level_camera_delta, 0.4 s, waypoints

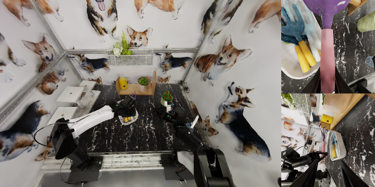R 108 619 350, -79 20 58, 30 95 8, 54. L -59 648 347, 30 88 36, 95 -32 0, 23. Camera 790, 0 76 65, 100 0 0

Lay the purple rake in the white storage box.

R507490494506496500501 L500521506483460517477
